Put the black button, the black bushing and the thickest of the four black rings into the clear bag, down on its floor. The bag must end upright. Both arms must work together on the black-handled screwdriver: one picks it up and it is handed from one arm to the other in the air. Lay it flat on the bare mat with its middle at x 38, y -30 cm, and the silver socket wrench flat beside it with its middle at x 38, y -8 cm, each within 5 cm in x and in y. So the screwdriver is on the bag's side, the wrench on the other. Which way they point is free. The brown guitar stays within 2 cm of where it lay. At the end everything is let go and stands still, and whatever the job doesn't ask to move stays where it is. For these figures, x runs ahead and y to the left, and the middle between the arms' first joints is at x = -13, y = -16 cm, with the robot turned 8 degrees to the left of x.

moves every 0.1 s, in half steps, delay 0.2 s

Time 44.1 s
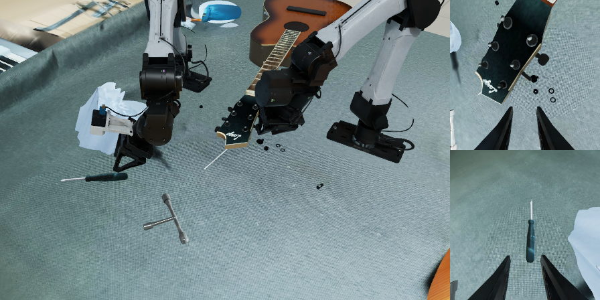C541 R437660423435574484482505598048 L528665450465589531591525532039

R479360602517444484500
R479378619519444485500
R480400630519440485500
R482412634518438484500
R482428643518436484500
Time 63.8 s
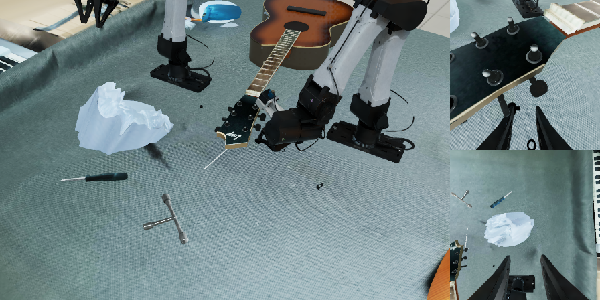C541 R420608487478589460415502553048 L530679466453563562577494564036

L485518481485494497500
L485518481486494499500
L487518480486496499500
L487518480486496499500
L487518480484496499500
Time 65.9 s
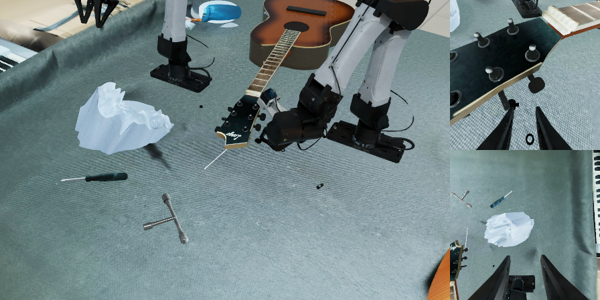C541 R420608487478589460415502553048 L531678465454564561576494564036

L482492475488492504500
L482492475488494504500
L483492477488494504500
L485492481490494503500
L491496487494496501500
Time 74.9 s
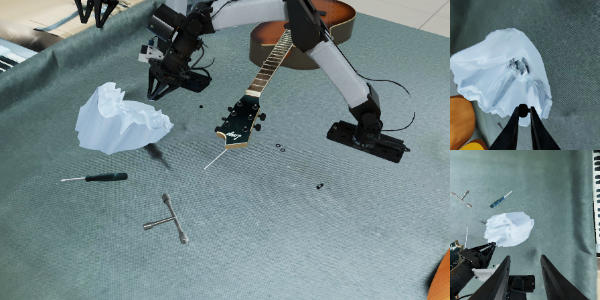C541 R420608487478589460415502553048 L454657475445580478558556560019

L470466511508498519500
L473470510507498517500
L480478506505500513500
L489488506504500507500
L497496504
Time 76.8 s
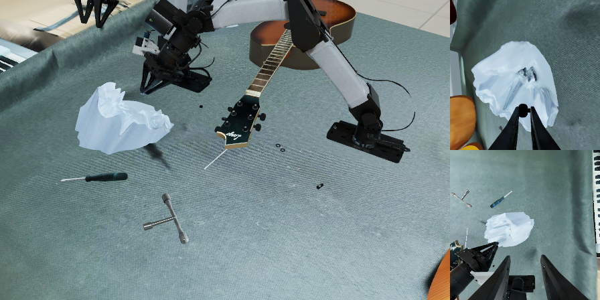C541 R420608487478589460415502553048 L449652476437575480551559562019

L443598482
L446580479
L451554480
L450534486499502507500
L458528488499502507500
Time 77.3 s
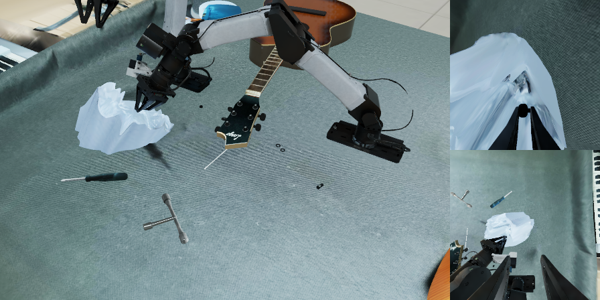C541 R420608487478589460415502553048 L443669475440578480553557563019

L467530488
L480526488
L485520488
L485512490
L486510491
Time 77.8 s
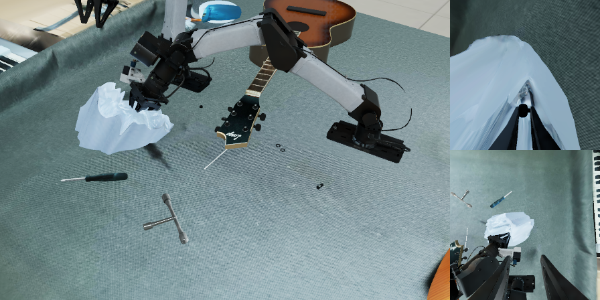C541 R420608487478589460415502553048 L438673475438576480552558563019

L488510490
L490514489
L491514491
L494510492
L496502497
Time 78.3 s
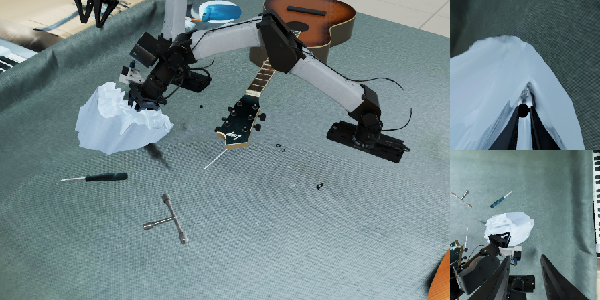C541 R420608487478589460415502553048 L437673474438576481552559562019

hold
L499494503
L499496503
L499494503
L499496503
L501496502
hold
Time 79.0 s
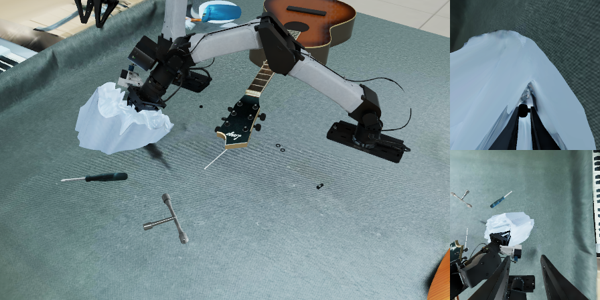C541 R420608487478589460415502553048 L436675473438576480552559562019

hold
L501498502500500500514
L501498502500500500510
L501498502500500500505
hold
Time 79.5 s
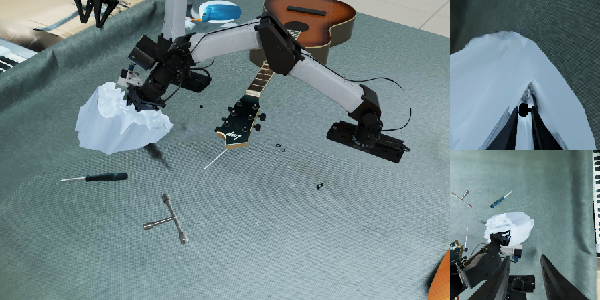C541 R420608487478589460415502553048 L436674473438576480552559562026

hold
hold
hold
L505480502
L508460503499500503500
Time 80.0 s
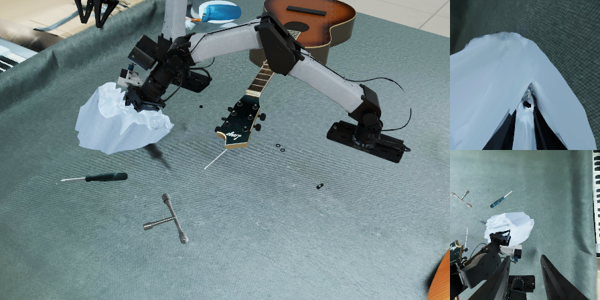C541 R420608487478589460415502553048 L436674473437575480552559562029

L530426509
L551394511
L575354517504492500500
L584328526507484501500
L609360497515466499500
L637408460520448492500
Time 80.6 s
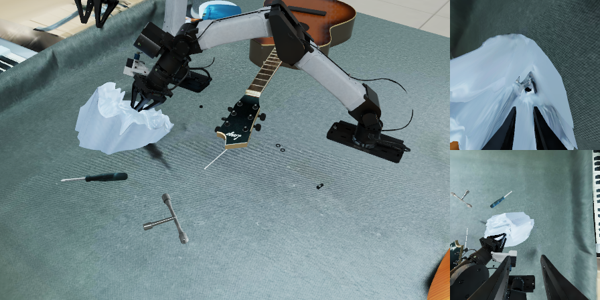C541 R420608487478589460415502553048 L442666474439577480553558562029

L659456421522444486500
L661480402520444487500
L659490389520442492500
L651486391522440495500
L646488400525438496500
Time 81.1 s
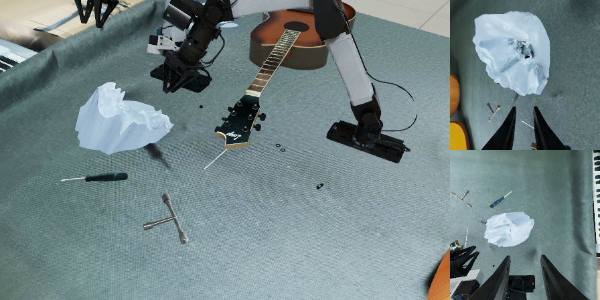C541 R420608487478589460415502553048 L470648468449582476538547580029

L646494407525440496500
L650508412527440495500
L656520414528442492500
L654528414529442491500
L653532417529444491500
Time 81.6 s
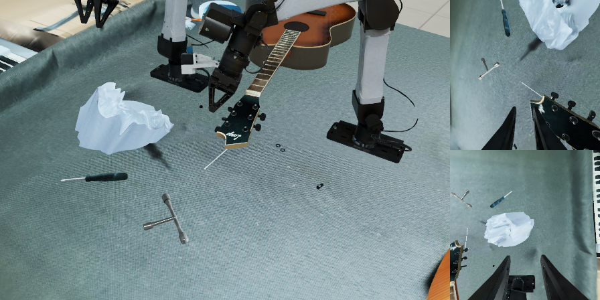C541 R420608487478589460415502553048 L498647448462588471506534594029

L650540421527446490500
L649548426528448490500
L646552430527452490500
L645556433527456490500
L638558441525462491500
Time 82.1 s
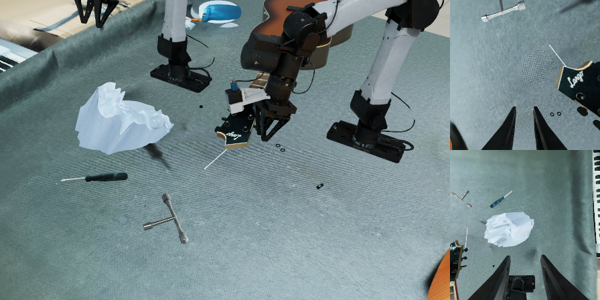C541 R420608487478589460415502553048 L525653432475593473474520594029

L627560449523466492500
L601562472521474493500
L577562487518480495500
L542550503511492499500
L523540510507500501500
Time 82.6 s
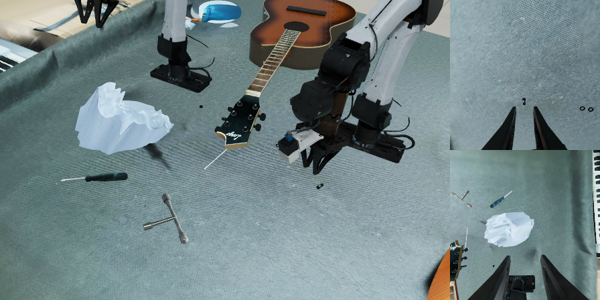C541 R420608487478589460415502553048 L553665417489598482442508581029

L508524511
L506514508
L505508506
L508508507
L511508508
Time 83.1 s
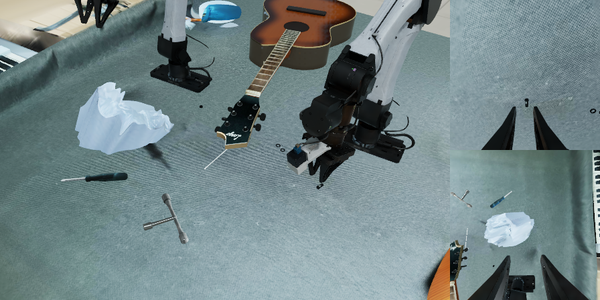C541 R420608487478589460415502553048 L556670417489598485441506580029

L512508510
L512508510
L508506507
L505502504
L502500504
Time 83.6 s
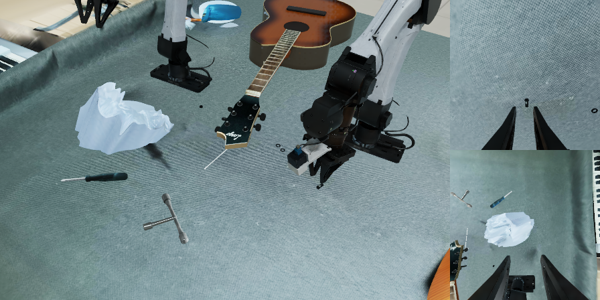C541 R420608487478589460415502553048 L557671417489598485441505581029

L502500504
hold
L505512504504498495500
L508526507509496491500
L513540511515496485500
L516554514521494480500
L516550514519494481500
L514542513516492483500
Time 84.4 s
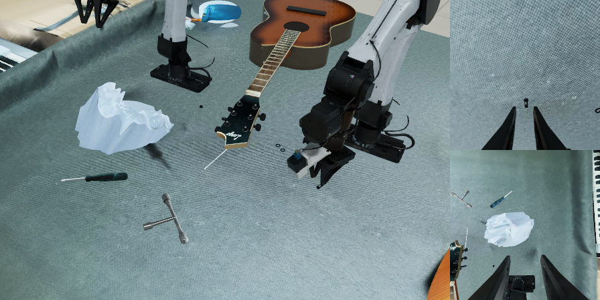C541 R420608487478589460415502553048 L558674419493599490441504581029

L511530508511492487500
L511526508508494489500
L507518505505496493500
L504512503503496494500
L503508501502496495500
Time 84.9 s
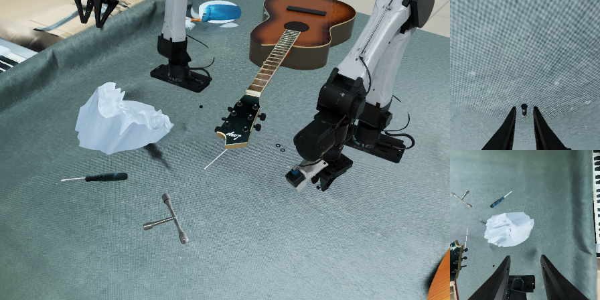C541 R420608487478589460415502553048 L560680421501600499440502580029

L502508499502496495500
L502506499
L502506499
L501504497
L501504497
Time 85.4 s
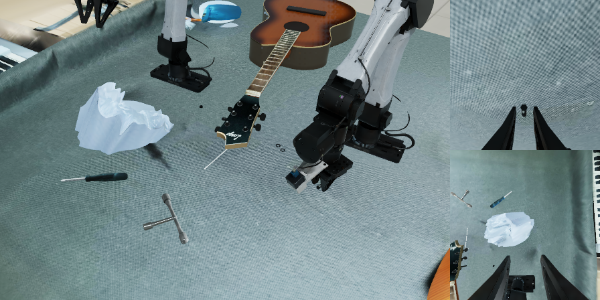C541 R420608487478589460415502553048 L561681422502600500440501580029

L501504497
L502504499
L502504499
L502504499
L502504499
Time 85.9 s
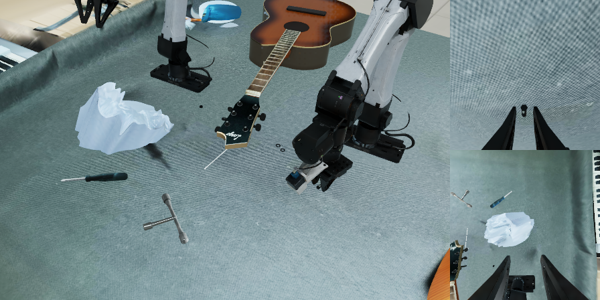C541 R420608487478589460415502553048 L561681422503600501438501579029

L502504499
L502504499500500500477
L502504499500500500477
L501504502501500502490
L500504504
L500504504
L500504504
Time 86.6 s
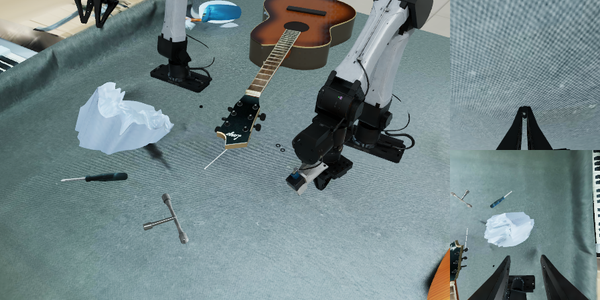C541 R420608487478589460415502553048 L561681421504600499438503578009

L500504504
L500504504
L500504504
L502504504
L493476495492500511500
L484450486482502521500
L443426499472516528500
L402406511465530532500
L363410532467544527500
L345412536467548524500
L341416536468546521500
L343422537469546519500
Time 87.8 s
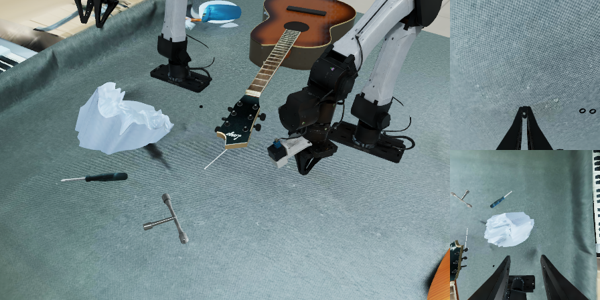C541 R420608487478589460415502553048 L550672424491599488450506586009

L343426542466546518500
L344426546466548520500
L344426555466552520500
L342428561466556520500
L343434571465558523500
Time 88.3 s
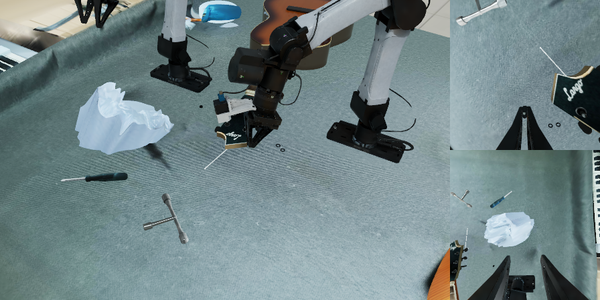C541 R420608487478589460415502553048 L516660436474594477485520597009

L345438579465560523500
L351442590465560523500
L349444595465560523500
L353446602467558524500
L355448606467554524500
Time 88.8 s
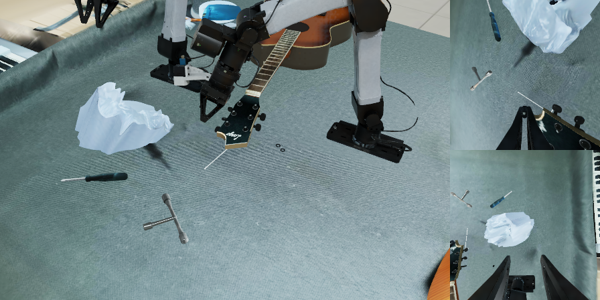C541 R420608487478589460415502553048 L487655453457587475520537591009

L360454603471552522500
L364458599473548521500
L383472575474544520500
L401484552476540519500
L432490525483528516500
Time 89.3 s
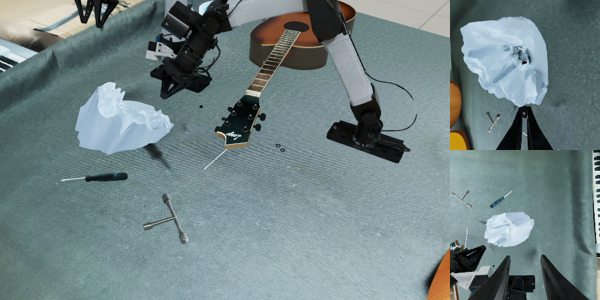C541 R420608487478589460415502553048 L460654474442579480545552572009

L447486510490518515500
L462470504497510515500
L469458505499506516500
L474454507501504515500
L474456507501504515500
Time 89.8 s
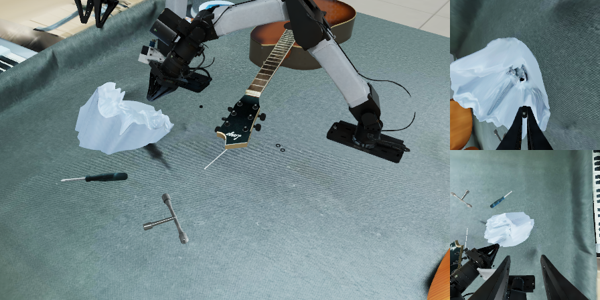C541 R420608487478589460415502553048 L451659478438576481554558560009

L476458506500504513500
L478460505500504513500
L482466505501502511500
L490480503502502508500
L496488502
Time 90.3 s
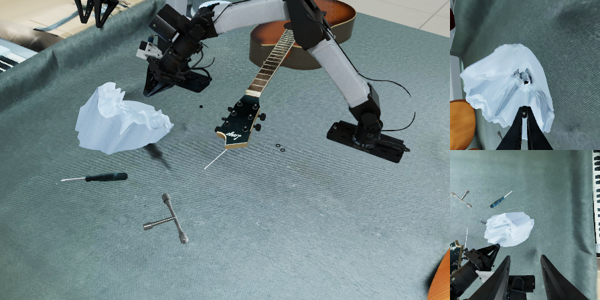C541 R420608487478589460415502553048 L449656479435574482552561560009

L498492501
L503494501
L503496501
L503496501
L504496498
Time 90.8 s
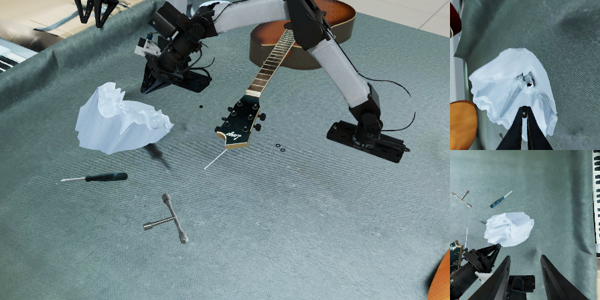C541 R420608487478589460415502553048 L448654479433572483551562559009

L504496498
L503496501
L503496501
L503496501
L504496498
L503496501
L503494501
L500490500
L500490500
L500492500
hold
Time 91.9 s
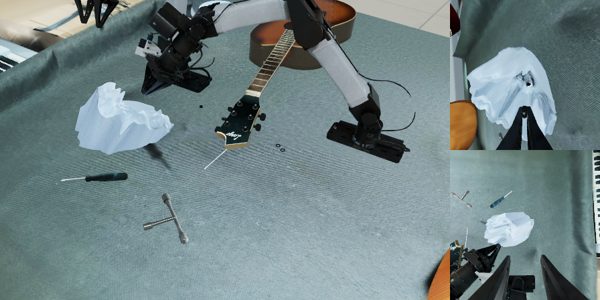C541 R420608487478589460415502553048 L448655479433572483552562559009

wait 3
L486520496
L470540491
L452566487
L435594480
L436610477
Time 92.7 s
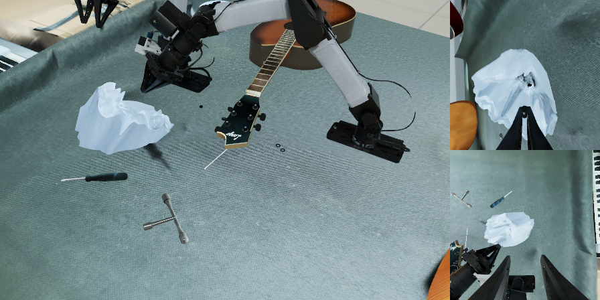C541 R420608487478589460415502553048 L447653479432571484550562560009

L446612479496500493500
L456592485497500495500
L457572491
L464560492
L472558490
